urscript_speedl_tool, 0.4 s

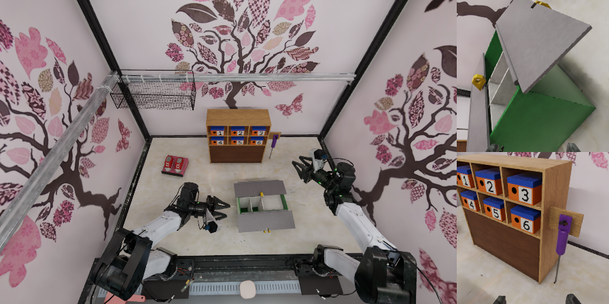R 308 634 476, -58 14 81, 81 -1 58, 43. L -4 769 306, 94 34 6, -27 82 -51, 48. Camera 890, 1 77 64, 100 -1 0

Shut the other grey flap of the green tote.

speedl(in_tool([0.000, 0.000, 0.000, 0.00, 0.00, 0.00]), a=5) # right
rq_move(136) # right
speedl(in_tool([0.107, 0.047, 0.028, 0.03, 0.03, 0.08]), a=5) # left
rq_move(120) # left
